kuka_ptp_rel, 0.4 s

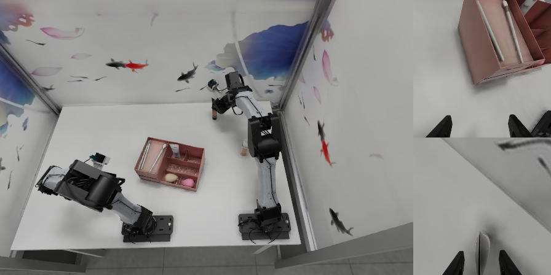R joints 11 126 105 -38 -21 -27, 524 -60 106, 40 45 -80, 71 -71 -4, 38. L joints 69 96 57 -85 40 104, 161 347 113, 46 -61 -64, -50 -78 38, 60. Camera -191 -20 990, 52 1 -85, -2 -100 -2

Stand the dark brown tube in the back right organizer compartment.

R: PTP_REL {A1 0.33, A2 1.42, A3 0.07, A4 1.16, A5 0.18, A6 0.11}
R: GRIP(38.3)
